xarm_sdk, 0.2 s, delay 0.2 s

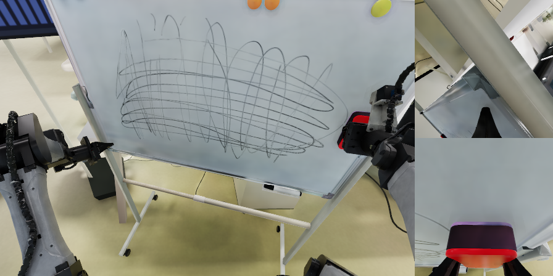R 296 -393 357, 87 -28 -41, -29 -96 5, 49. L 528 353 101, 67 -69 -28, 68 41 61, 0. Camera -65 0 676, 74 -5 -68, -4 -100 2
right.set_servo_cartesian([296.2, -392.9, 356.8, 173.0, -65.5, -10.4])
right.set_gripper_position(449)
left.set_servo_cartesian([527.6, 353.3, 101.1, 114.7, 47.9, 63.2])
left.set_gripper_position(0)

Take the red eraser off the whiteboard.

right.set_servo_cartesian([293.5, -385.8, 348.5, 170.4, -65.0, -7.1])
right.set_gripper_position(70)
left.set_servo_cartesian([530.2, 355.7, 104.8, 113.7, 46.4, 62.5])
